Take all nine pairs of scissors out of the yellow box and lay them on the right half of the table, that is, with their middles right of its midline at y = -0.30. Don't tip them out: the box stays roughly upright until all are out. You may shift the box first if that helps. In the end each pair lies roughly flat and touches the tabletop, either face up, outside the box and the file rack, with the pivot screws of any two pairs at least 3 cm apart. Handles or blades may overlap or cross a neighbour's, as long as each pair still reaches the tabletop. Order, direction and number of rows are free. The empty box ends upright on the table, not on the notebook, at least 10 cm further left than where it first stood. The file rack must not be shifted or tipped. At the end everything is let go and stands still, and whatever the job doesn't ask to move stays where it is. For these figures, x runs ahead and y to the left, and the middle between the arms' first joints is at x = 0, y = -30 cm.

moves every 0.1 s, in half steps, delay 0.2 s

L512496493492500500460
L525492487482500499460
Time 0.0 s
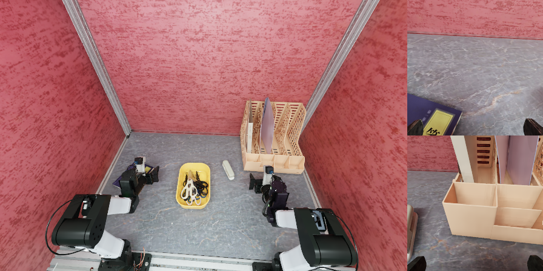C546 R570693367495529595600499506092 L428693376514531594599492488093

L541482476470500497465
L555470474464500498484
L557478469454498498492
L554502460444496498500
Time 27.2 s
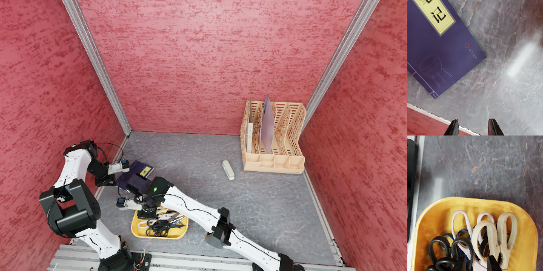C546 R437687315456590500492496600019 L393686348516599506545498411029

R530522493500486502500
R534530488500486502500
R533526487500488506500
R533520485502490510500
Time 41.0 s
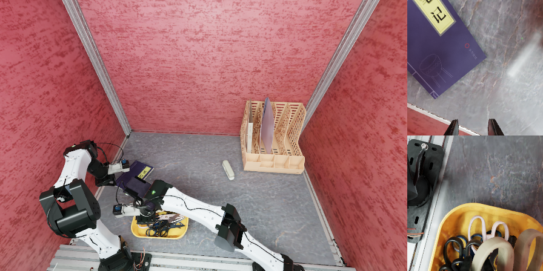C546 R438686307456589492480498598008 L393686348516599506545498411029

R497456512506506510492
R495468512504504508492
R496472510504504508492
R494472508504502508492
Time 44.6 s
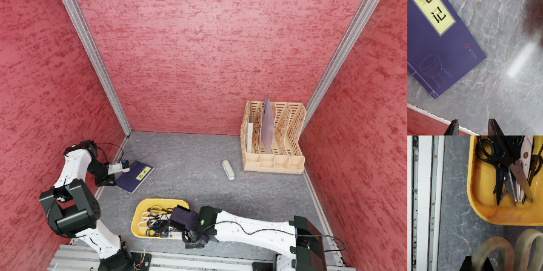C546 R495690293477595520493478597008 L393686348516599506545498411029

R592580490519512485492
R552586500514510489492
R526590505510506494492
R504580510508504496493
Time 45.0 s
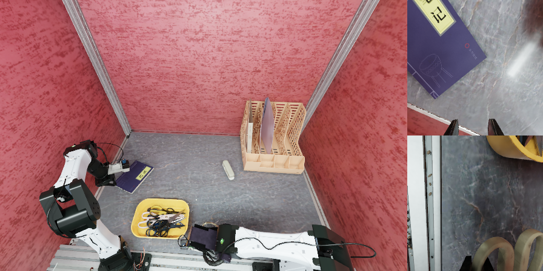C546 R508701290484595526495473596008 L393686348516599506545498411029

R498576508506502496492
R500564506506502494492
R504554504504502494492
R508540504504500492492
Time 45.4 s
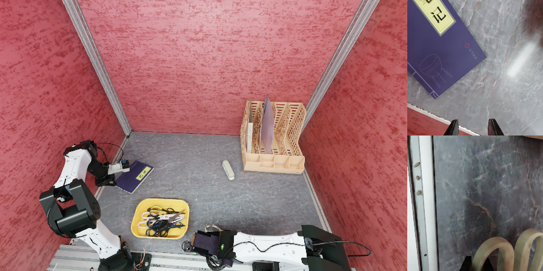C546 R508710291482594528498471596008 L393686348516599506545498411029

R512532501504500490492
R516528501503500488492
R520528501503500486492
R522528499501500486492
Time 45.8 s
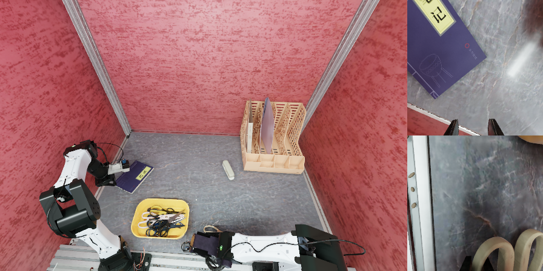C546 R506711291480594529499470595008 L393686348516599506545498411029

R524528499501500486492
R522524499501500488492
R514514499502500492492
R506506500
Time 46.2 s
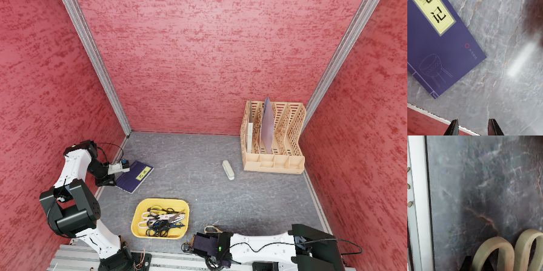C546 R508714291484594529498470595008 L393686348516599506545498411029

R504502500
hold
hold
hold
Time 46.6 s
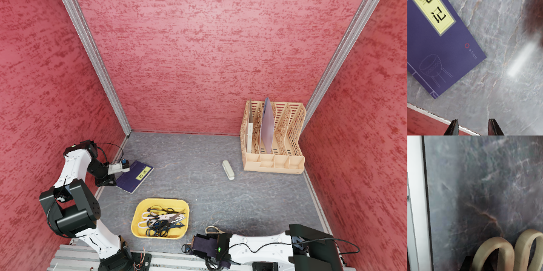C546 R509714291485594530497469595008 L393686348516599506545498411029

hold
R502494500
R500486500
R500484500498500498516
R496480500500500500516
R492472496500500502513
R492466490
R485430485498498506500
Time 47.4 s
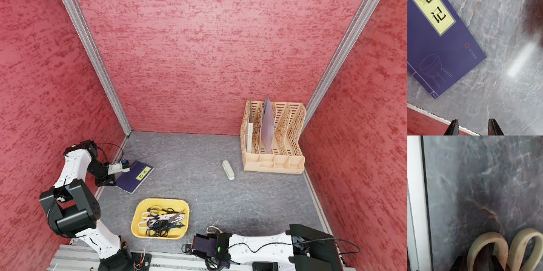C546 R510714291489595530496469595022 L393686348516599506545498411029

R479396481498496508500
R448374498496486510500
R429374515492474510500
R413406528490464504533
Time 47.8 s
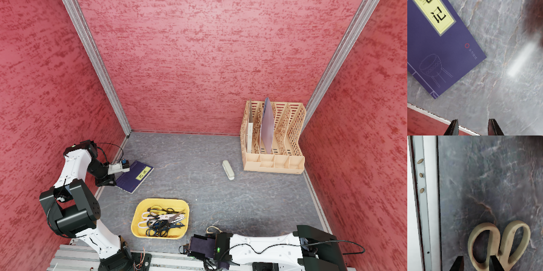C546 R503699290483594530495468595022 L393686348516599506545498411029

R409440534488456501533
R407478528486446499518
R405492524484440503500
R393498523484436507500
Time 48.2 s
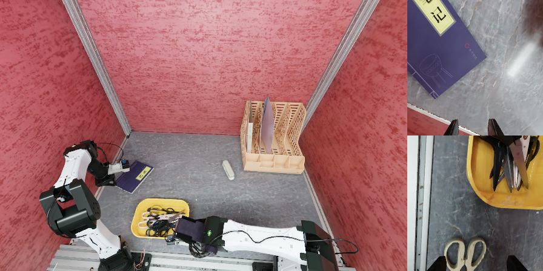C546 R488690298477594524480471594055 L393686348516599506545498411029

R381500525484434511500
R389500521485442513500
R407500514487448513500
R422498509487454513500
